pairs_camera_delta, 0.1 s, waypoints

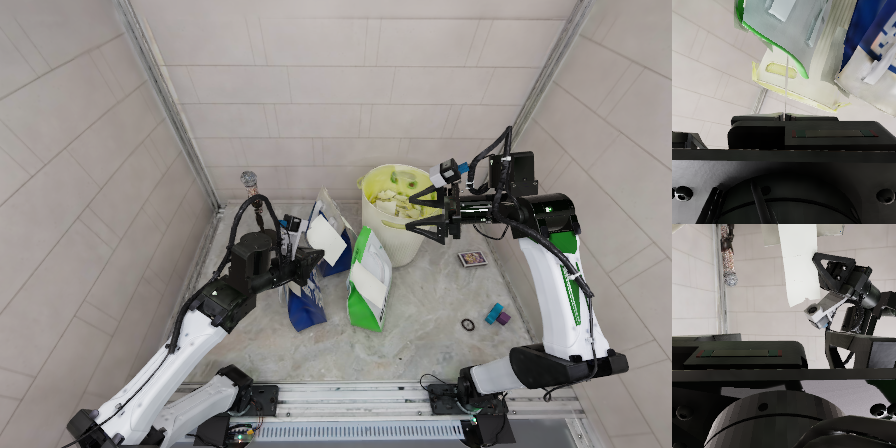R 162 -24 582, -93 4 38, -23 72 -65, 77. L -40 72 666, 73 -24 63, -68 -25 69, 0. Camera 899, 1 -66 -76

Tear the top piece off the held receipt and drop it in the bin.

R: position x=+0 y=+0 z=+0 rotation rx=+0.0 ry=+0.0 rz=-0.2 grip=-1 | L: position x=+45 y=-20 z=-26 rotation rx=+10.6 ry=+18.5 rz=+18.1 grip=-1
